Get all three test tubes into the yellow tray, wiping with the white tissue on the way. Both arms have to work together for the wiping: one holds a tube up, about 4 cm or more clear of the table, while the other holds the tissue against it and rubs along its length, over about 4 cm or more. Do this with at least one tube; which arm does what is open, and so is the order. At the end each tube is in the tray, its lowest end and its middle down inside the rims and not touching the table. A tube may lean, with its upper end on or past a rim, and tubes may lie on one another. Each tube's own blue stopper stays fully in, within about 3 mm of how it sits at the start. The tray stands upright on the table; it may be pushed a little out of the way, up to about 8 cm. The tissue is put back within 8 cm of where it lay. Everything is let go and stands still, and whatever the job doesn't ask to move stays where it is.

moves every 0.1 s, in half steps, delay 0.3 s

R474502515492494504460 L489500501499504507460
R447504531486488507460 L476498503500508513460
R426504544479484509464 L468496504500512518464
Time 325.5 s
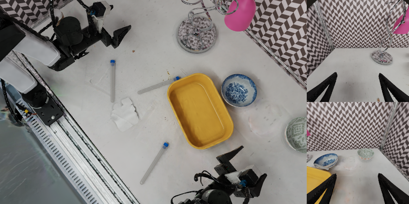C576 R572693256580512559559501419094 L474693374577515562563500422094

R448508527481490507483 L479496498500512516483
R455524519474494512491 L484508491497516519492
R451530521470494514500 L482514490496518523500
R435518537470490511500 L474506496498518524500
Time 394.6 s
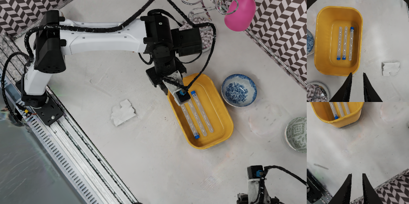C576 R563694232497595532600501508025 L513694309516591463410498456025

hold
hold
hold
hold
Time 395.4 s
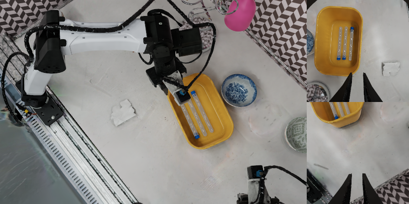C576 R563694232497595532600501508025 L513694309516591463410498456025

done
